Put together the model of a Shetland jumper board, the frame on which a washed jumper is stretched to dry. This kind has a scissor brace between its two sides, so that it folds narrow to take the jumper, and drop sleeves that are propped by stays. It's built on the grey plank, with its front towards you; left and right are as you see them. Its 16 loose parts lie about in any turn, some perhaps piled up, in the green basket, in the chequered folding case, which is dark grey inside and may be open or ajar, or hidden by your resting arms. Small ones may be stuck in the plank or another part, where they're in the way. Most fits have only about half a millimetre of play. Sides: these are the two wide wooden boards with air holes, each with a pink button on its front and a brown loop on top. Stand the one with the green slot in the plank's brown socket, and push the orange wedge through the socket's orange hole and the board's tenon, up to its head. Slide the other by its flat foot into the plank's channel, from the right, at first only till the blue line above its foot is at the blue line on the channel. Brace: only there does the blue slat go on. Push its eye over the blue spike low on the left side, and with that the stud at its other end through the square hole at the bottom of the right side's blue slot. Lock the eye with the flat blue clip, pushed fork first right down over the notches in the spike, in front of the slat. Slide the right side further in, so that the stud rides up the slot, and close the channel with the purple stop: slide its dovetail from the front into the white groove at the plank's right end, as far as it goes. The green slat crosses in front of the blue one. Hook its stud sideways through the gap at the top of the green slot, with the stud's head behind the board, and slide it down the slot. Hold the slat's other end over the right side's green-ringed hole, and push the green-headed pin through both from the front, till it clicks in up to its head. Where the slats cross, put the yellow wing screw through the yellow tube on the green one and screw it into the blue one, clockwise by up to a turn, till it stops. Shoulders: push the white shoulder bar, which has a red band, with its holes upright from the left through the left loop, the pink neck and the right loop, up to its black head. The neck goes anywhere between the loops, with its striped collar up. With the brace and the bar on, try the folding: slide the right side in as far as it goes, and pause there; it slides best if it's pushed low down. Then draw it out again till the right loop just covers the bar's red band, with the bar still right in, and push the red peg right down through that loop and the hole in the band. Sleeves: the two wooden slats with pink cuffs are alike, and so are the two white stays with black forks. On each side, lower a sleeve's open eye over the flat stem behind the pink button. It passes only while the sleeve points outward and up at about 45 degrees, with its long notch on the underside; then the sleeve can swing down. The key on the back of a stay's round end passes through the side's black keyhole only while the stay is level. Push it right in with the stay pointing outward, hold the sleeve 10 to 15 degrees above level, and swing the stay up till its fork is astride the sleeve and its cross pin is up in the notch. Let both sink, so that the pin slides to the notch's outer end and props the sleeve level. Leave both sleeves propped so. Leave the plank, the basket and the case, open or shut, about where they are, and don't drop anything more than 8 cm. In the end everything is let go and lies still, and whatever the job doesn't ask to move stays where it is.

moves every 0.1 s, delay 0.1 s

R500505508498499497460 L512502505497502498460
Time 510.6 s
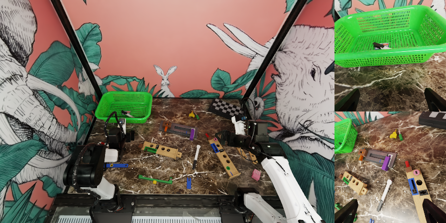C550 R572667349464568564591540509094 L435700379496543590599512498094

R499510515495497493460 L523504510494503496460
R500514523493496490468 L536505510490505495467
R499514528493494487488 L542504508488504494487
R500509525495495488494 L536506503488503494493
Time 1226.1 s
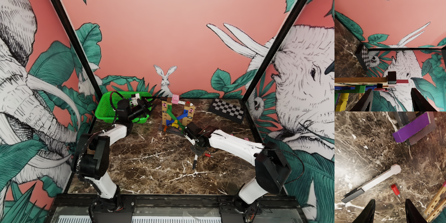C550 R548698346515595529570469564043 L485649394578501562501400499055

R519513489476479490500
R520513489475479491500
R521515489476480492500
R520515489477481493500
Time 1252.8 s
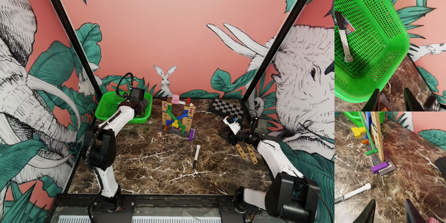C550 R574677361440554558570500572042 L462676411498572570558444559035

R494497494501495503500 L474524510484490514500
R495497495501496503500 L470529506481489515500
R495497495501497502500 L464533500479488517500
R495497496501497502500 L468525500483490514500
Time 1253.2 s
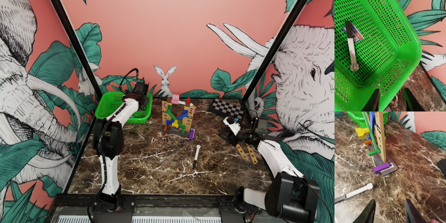C550 R574677361438554557568501573042 L459681418486578562559456568035

R496497496501497502500 L467527493482490514500
R497498497 L467526486481491515500
R498498498 L470520489484492513500
L470520486484492513500
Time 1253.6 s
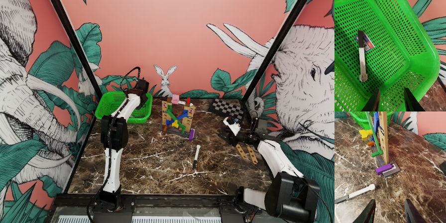C550 R573676360436552556567501575042 L453686422473582551557471576035

L471519482484493513500
L474515484485494512500
L478513484487495510500
L480511483488496510500
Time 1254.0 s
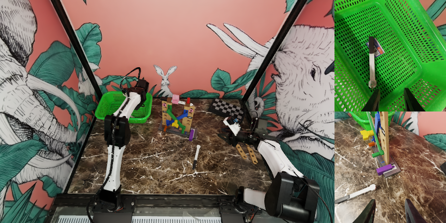C550 R573676360435552556566502575042 L447689422464583543556482581035

L480511482489496510500
L480510483489496510500
L482509486490496509500
L482508486490497509500
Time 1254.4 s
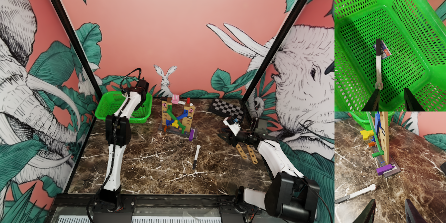C550 R573676360435552556566502575042 L445690420459583537555490583035

L482508485490497509500
L483507485491497508500
L485507487492497507500
L487507488493498506500
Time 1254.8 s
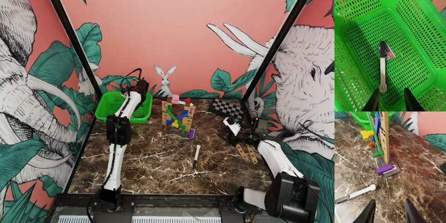C550 R573676360435552556566501575042 L443690419455583535554494584035

L489507489493498505500
L489507489493498505500
L489508489494498505500
L491507490494499504500
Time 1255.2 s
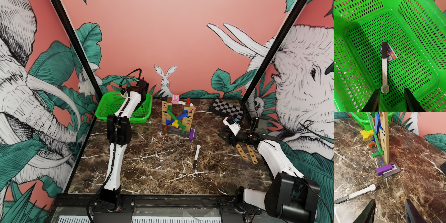C550 R573676360435552556566501575042 L442691418454582533554496584035

L494505493496499503500
L497504495497500502500
L499504497
L500504499
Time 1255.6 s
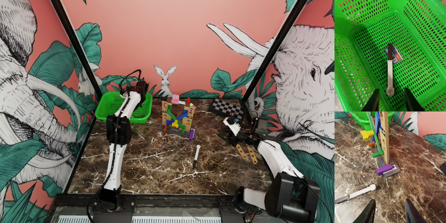C550 R573676360435552556566501575042 L440691417451582530553500585035

L501503499
hold
hold
hold
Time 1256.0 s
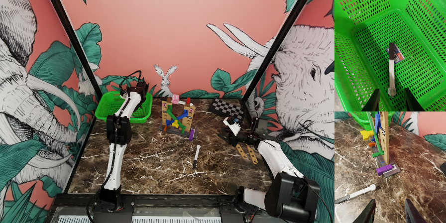C550 R573676360435552556566501575042 L440693416451582529553502585035

L501498501
L501498501
L491502502499501501508
L481505503497502504508
L479502507496507502505
L481498512497510499500
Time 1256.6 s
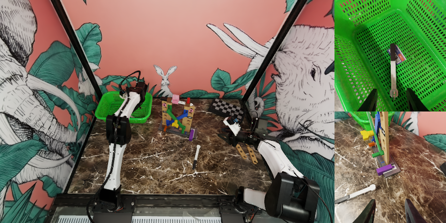C550 R573676360435552556566501575042 L437693416450582528554504584042

L483508515499509495500
L487518518501507492500
L489526519502505492500
L492530517501503493500
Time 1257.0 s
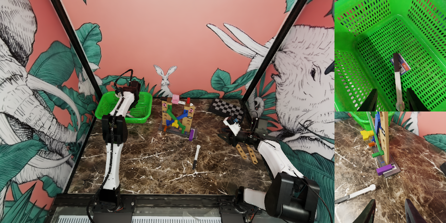C550 R573676360435552556566501575042 L429695419453583529559506581042

L496528516501502495500
L498523514502502496500
L500516513503502496500
L499509512504502497500
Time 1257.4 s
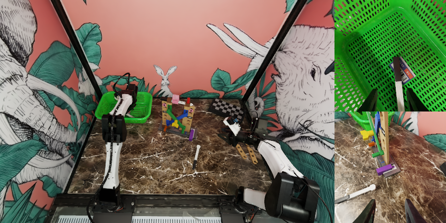C550 R573676360435552556566501575042 L426704421455585528560506580042

L498509511503501497500
L499510508502501497500
L499511507502501497500
L499510508502501497500
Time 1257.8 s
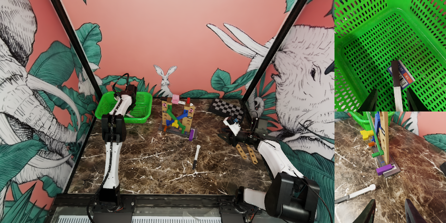C550 R573676360435552556566501575042 L425706423455585529560505580042

L499510508502501497500
L499508508502501497500
L501506507502501497500
L502504506502500497500
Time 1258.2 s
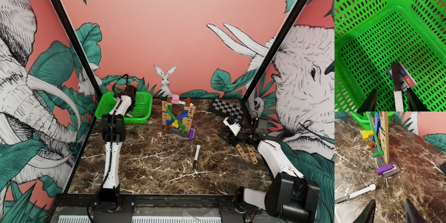C550 R573676360435552556566501575042 L424708423455585529560505580042

L503503506502500497500
L503502506502500497500
L503501506502500497500
L502499506503500497500
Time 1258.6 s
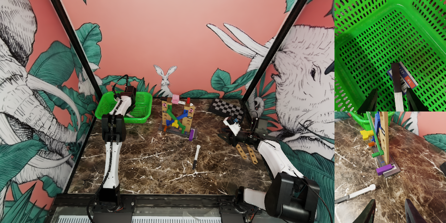C550 R573676360435552556566501575042 L424709423456585528561505579042

L501496505503500498500
L500496503
L500496502
L500497501
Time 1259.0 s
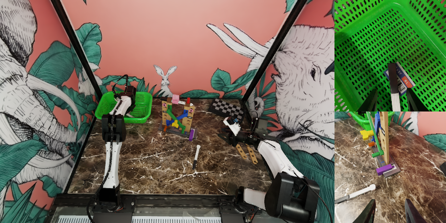C550 R573676360435552556566501575042 L425710424458586530561502579042

L500497500
L500497500
L500497500
L500497499
L500497499
L500497499
L500497499
L500497499
L500497499
L496504502
L493510505
L491514507
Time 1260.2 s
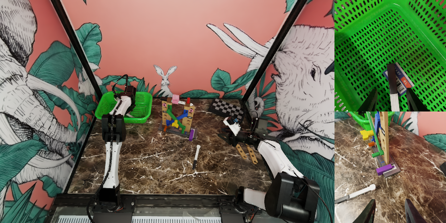C550 R573676360435552556566501575042 L425710425458585531561501580042

L492514506
L494518506
L496521506
L497524506497502501500
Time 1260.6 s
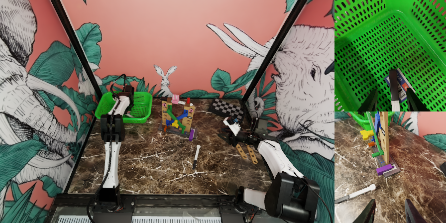C550 R573676360435552556566501575042 L422710426457585532559500581042

L497524506497502501500
L497521505498502501500
L496521505498502501500
L495520505
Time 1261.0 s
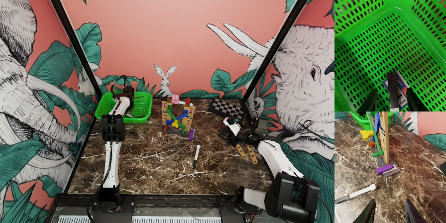C550 R573676360435552556566501575042 L421712427457585532559500581042

L496521503497502501500
L497520502497502500500
L499518502497502500500
L500516502497502500500
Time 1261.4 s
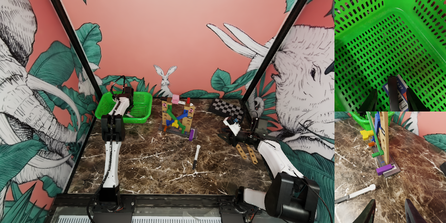C550 R573676360435552556566501575042 L420714428457585532559500580042

L500515502497502500500
L500516502497502500500
L500515499497501500500
L500510498
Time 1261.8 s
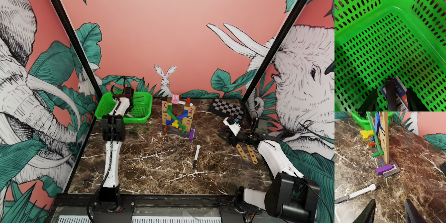C550 R573676360435552556566501575042 L420716428457585531560501580042

L500503499
hold
hold
L500499500500500500460
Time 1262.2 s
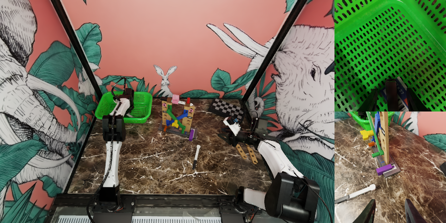C550 R573676360435552556566501575042 L420718428458585530560502580042

L500499500500500500460
L500499500500500500478
L500499500500500500487
L500499500500500500487
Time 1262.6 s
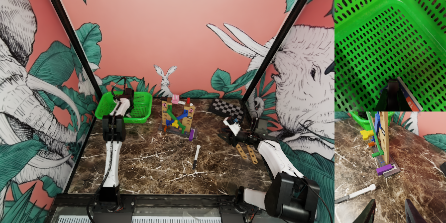C550 R573676360435552556566501575042 L420718428458585530561502579013

L500499500500500500487
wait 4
R489498506502497499488 L500494500
R477496512503493497488 L499488500
R464494514504490497493 L500485501501500499490
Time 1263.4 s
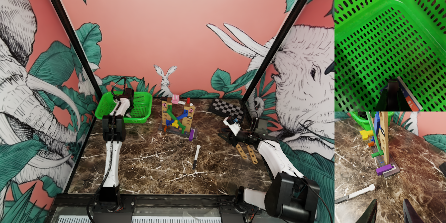C550 R572676360435552556565500576034 L420717428458585530561502579013

R457493515505489497500 L501487501502499498490
R462491515506491497500 L502491500502499498490
R462489513507492498500 L502490501503499497490
R460489512508492498500 L503486503504499497490
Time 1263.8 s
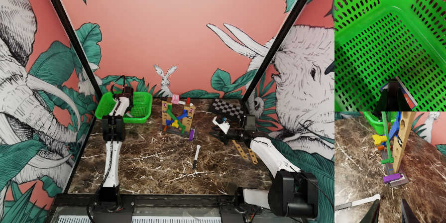C550 R559676362430552549555496584030 L420714429458586531561501579013

R456490510508492498500 L503483504506499496490
R467491510506495499500 L502482504506499497490
R467491511506496500500 L502479505507498496490
R465491511507496500500 L502474506508498496490
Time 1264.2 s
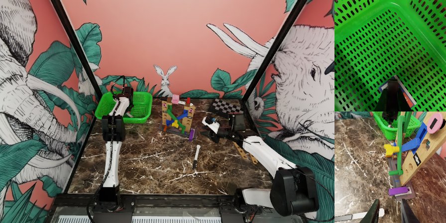C550 R546675362426551544546490588030 L421715429461587531561499579013

R455491510507494501500 L503470507509498495490
R465490510506495501500 L502469507509498496490
R465489511506496502500 L503463509511498495490
R462489511507496502500 L504457510513498494490
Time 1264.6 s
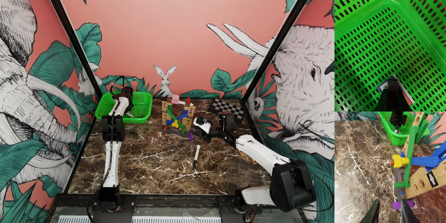C550 R535675362423550540539487591030 L422715429463587532560496580013

R452490508507494502500 L505453512514498493490
R463491508506496502500 L504458510513498494490
R464489509506497503500 L505456510514498493490
R461487509507497504500 L506452510515498491490
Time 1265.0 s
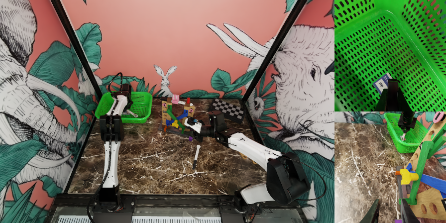C550 R524675362420548537533483593030 L422708431468587538559487580013

R451487507508494504500 L507447510516498489490
R461489507506496503500 L505451510515499491490
R462487507506496504500 L506448508515499489490
R460485506507495504500 L506447506515500488490
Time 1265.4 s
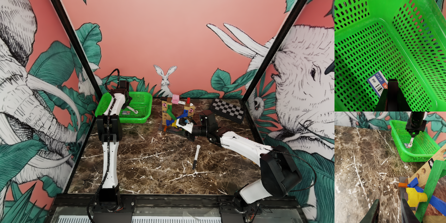C550 R512674362417545533527480594030 L424700433474585545556475579013

R451484503508493505500 L508443505516500486490
R460487503506494504500 L507449505514500489490
R461487502506494504500 L507444502515501488490
R459485503507494504500 L507442499515502487490
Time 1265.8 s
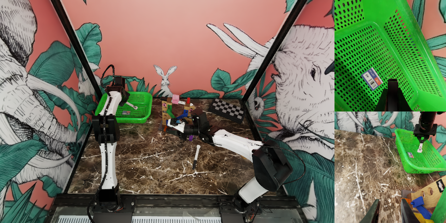C550 R501672362414542529520476595030 L424690434483584552552463577013

R451484500508492504500 L507437496516502485490
R451486499508492504500 L504432490516503484490
R456488500507493504500 L503432484515504483490
R459490501507494503500 L503436478513505483490
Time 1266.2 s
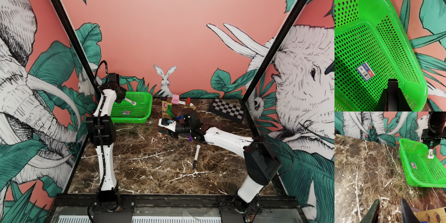C550 R488669361411538524513472595030 L424678431494581559547450573013

R470492502506496503500 L505450484510504487490
R472494501505497502500 L505462476506506489490
R473496502504497502500 L505473467502507489490
R469496503505497502500 L502477456499508488490
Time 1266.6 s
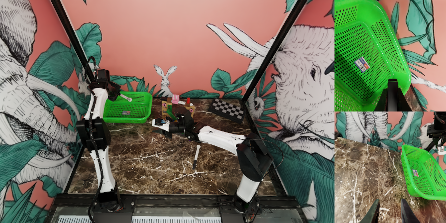C550 R480668361409536521509469595030 L422667425505577564542440568013

R475498502504498502500 L500475465501507491490
R479500501503499502500 L502478464501507492490
R481500502503499502500 L506486461499508492490
R479499504503499502500 L507494452495509491490
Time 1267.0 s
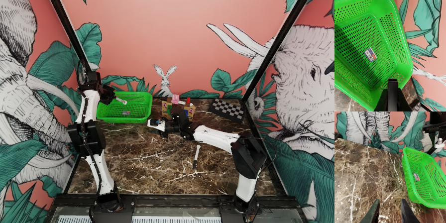C550 R475668361408535519507468594030 L419664415515579560538440570013

R481498503503499502500 L505492462497508493490
R485498502502500502500 L506492462497508493490
R489497501 L510496459497508492490
R490497502 L512500452495509491490
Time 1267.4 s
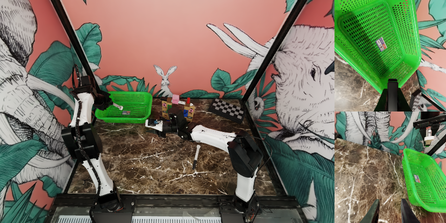C550 R472669361408535519507467594030 L418666403523582553537442573013

R490497501 L510497460497507493490
R490497501 L512496462497507492490
R491498501 L516499460496507490490
R495498501 L518503453494508488490
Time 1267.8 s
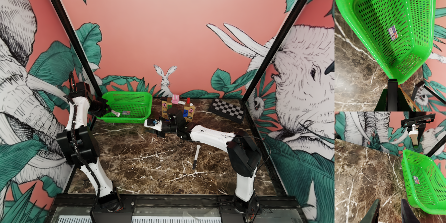C550 R471668361408534519507466594030 L418669392531584545536446576013

R498499501 L515500461496506490490
L519500462496506489490
L523501461496506487490
L526504456494507485490
